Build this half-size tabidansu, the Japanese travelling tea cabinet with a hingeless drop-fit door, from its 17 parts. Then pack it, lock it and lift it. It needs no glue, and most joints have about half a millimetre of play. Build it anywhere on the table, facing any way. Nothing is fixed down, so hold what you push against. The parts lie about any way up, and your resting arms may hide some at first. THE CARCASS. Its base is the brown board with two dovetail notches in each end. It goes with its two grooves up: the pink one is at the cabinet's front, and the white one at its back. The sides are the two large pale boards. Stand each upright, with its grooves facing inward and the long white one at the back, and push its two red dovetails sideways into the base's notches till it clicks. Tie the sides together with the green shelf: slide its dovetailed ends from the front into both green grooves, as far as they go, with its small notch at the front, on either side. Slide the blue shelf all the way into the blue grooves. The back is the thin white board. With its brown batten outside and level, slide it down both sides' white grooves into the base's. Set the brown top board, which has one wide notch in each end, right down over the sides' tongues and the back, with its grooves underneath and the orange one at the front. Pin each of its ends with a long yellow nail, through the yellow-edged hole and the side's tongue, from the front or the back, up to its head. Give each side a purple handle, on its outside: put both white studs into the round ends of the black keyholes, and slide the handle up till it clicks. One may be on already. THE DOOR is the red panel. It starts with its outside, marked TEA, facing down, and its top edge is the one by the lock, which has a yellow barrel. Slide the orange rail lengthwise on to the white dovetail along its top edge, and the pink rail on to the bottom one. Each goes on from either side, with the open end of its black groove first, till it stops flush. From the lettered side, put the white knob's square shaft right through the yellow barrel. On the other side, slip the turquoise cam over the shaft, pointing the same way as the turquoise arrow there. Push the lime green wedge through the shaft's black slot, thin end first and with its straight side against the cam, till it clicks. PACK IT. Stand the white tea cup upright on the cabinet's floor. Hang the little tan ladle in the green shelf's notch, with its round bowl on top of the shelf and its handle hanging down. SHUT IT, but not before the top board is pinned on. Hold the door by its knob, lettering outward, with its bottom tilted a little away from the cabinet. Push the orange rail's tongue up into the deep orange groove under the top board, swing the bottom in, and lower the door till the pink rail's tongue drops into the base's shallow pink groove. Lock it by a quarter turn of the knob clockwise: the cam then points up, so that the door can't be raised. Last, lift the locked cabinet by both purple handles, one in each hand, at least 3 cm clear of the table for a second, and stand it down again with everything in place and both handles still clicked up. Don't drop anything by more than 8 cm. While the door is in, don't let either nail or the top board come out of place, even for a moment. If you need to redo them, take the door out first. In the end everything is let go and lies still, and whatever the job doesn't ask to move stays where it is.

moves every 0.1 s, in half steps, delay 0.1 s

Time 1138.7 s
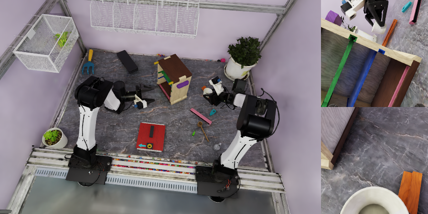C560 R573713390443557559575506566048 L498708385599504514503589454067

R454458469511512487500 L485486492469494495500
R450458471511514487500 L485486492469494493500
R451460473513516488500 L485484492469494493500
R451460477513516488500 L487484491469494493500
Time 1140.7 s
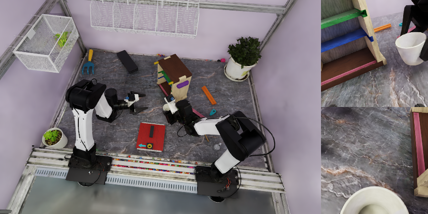C560 R516715366452557566581501558048 L487712375597511523519525405067

R445468567526510515500 L487492489473494495500
R450474554523506511500 L487490487475494495500
R458470553521502510500 L486492485473494495500
R467458550523504509500 L490494487479496496500
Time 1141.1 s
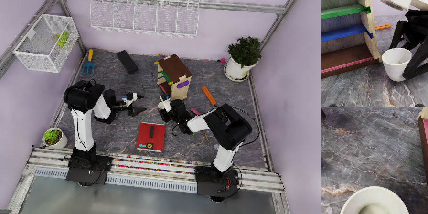C560 R509719371451555568582502558048 L485712373596512524523511403067

R475466545521504508500 L491492491486496498500
R482476536519504506500 L493492493490496497500
R484484534517504506500 L491492491492498499500
R485476532517504506500 L495490494
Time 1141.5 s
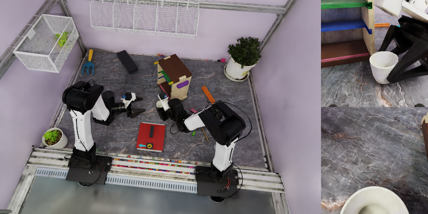C560 R507721374450554568581502558048 L484713371596514525525500403067

R487470530519504506500 L498486500
R491476525514504502500 L500488500
R493482523514504502500 L500490498
R494488521512504501500 L500490498
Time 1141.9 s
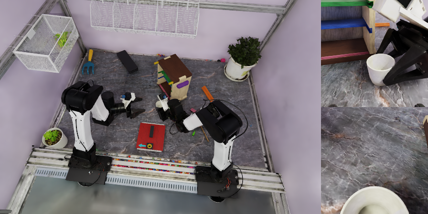C560 R506722375450552569581502558048 L483713371596514525525499403067

R496494517510504501500 L500490498
R498498514508504499500 L500494498
R500496514508504497500
R501496512506504497500
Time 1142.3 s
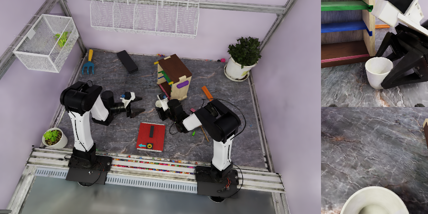C560 R505722376449550570581502558048 L483711371596513525525500403067

R501496512506504497500
R501496512506504497500
R501496512506504497500
R501496512506504497500
R501496510506504497500
R501496510504504498500
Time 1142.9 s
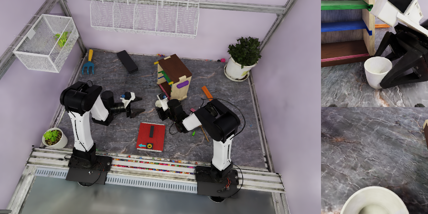C560 R505722376449550570581501558048 L483712371596514525525499403067

R503498508
R503496506
R502498502
R500496502
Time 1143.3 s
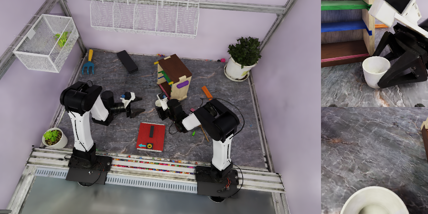C560 R505722377450550571582500557048 L483712371596514525525500403067

hold
hold
hold
R498502500
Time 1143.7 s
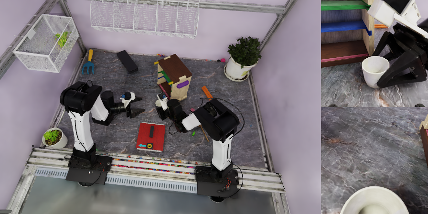C560 R505722377451550572582499557048 L483712371596514525525500403067

R496506498
R496506498
R496506498
R498506498
R498506498
R498506496
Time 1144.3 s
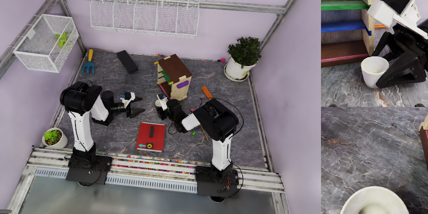C560 R505722377451549572583499556048 L483712371596514525525500403067

R500506496
R500506496
R500506496
R500506496
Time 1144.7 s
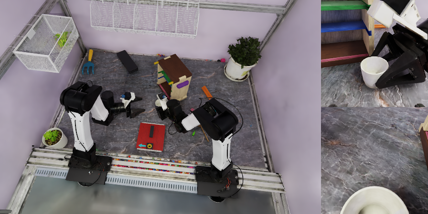C560 R505722377451548573583499556048 L483712371596514525525500403067

R500506496
R502506496
R502506496
R502506496
R502506496
R502506496
R502504496
R500504496
R502504496
R502504498
R502504498
R502504498
R502504498
R500504496
R500504498
R502504498
R502504498500498498524
R500504498500498498524
R500498502502500500515
R497482508506500503500
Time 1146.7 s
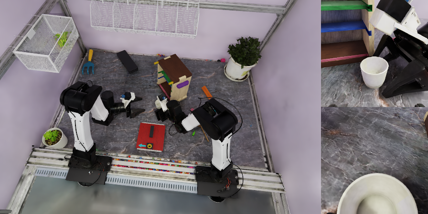C560 R506725376451552570582500557071 L483712371596514525525500403067

R497482510506500503500
R497482508506500503500
R497482508506500503500
R497484510506502503500
R497484510506502503500
R497484508506502503500
R497484508506500503500
R497486506
R499490506
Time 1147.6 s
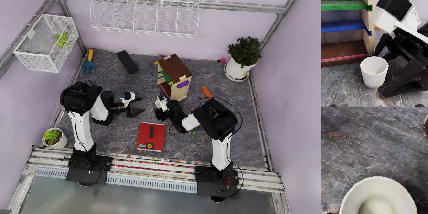C560 R505724376451551571582500557071 L483712371596514525525500403067

R498492504
R500494504
R500496502
hold
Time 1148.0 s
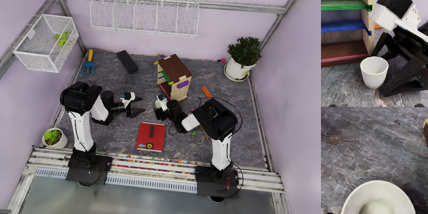C560 R505723376450549571582499558071 L483712371596514525525500403067

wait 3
R506494495
R509492489
R514490480498500498500 L517510510500496498500
R517488474 L534520518
R523492469496500496500 L548536519
R526504465491500493500 L554546514498500500500
R540514447485500490500 L535534510
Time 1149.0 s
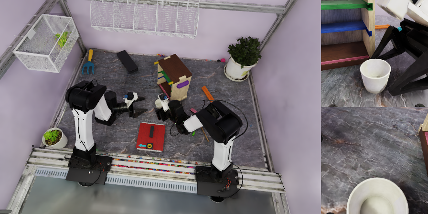C560 R507720374450548572582499558071 L487714372596513524524500403067

R551514434483500488500 L517520512
R566516428478500486500 L507510511
R573516429476502485500 L505510509
R581524431472504483500 L505512508
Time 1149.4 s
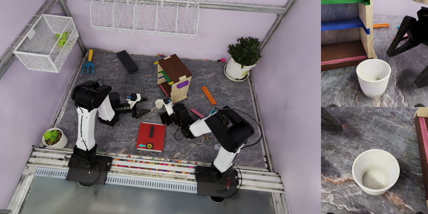C560 R513718366452553570582499557071 L490716372596512524524501403067

R564530442474502485500 L505514506
R568534440472502483495 L504514504
R573536435470502481495 L504510502
R586532428468504481490 L502504500
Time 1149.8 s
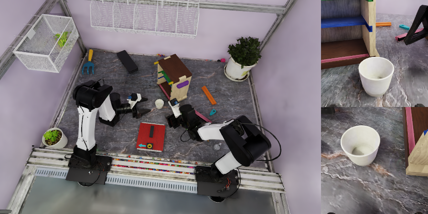C560 R523717360456560567583500555068 L491717373596513525525500403067

R567530438472502485490
R567534434470502485490
R570538428466502484490
R584532422464506484490
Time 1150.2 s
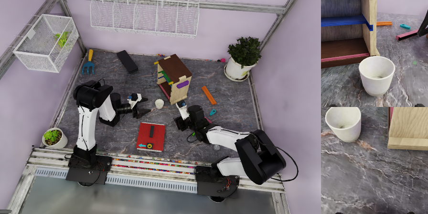C560 R533716355461566564585500552054 L491717373596513526526500403067

R588524422466506484490
R587528416464506486490
R583534414462504486493
R576532421464504488500
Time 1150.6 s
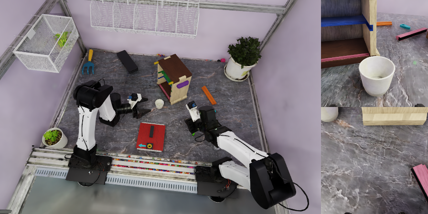C560 R546712349468572562589500546039 L491717373596513526526500403067

R565528430469504489500
R552520442473504493500
R539512453479502496500
R530508464484502498500
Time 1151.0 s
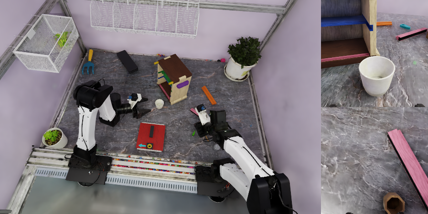C560 R557713343475578557591499540038 L491717373596513526526500403067

R521504473488502497500
R516502478490502499500
R514500482490502499500
R515500486492504501500
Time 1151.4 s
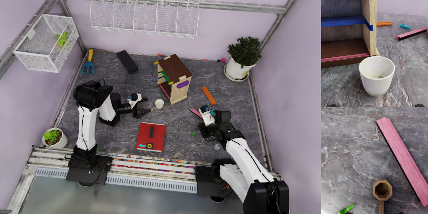C560 R561713341478580556593499538038 L491717373596513526526500403067

R515500486492504501500
R513500487492504501500
R508500485492502501500
R502502486494500501500
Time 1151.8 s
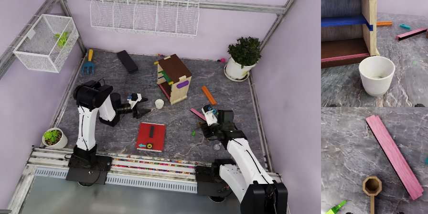C560 R564712341481580556594498535038 L491717373596513526526500403067

R498504486492498503500
R496506486492498503500
R496506486492498503500
R496506486492498503500
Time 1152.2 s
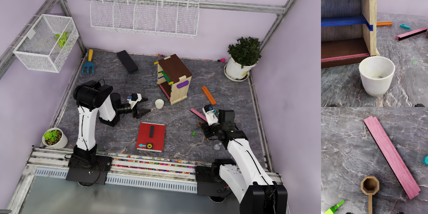C560 R565712341481580557594498534038 L491717373596513526526500403067

R497506488494498503500
R499504492
R500502496
hold
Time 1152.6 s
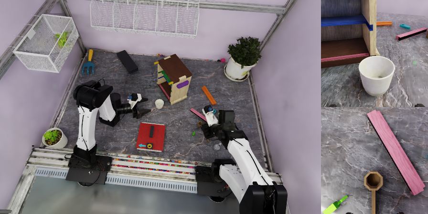C560 R565712339480581554594500535038 L491717373596513525526500403067

hold
hold
hold
L517500504
L531502507
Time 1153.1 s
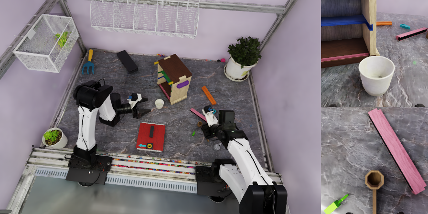C560 R564712339479582554593500535038 L491717373596513525526500403067

L544504513
L545508521
L527508523496494500500
L523510524494492501500
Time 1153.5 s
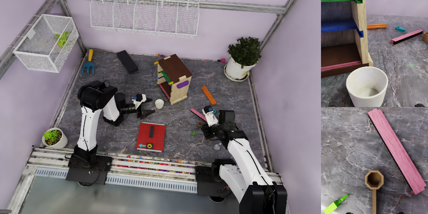C560 R564712339479582554594500535038 L498717372597512522522502402067

L521510524494492503500
L527512523494494503500
L518514520494494503500
L514516519494492503500
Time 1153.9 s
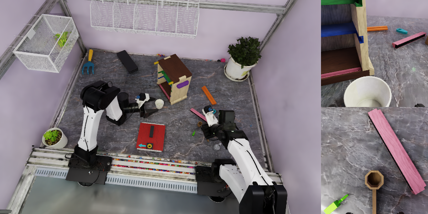C560 R564712339479582554594500535038 L502717374597511522522502402067

L512516519492492503500
L516514518494494503500
L516510520494494503500
L516512520494494503500
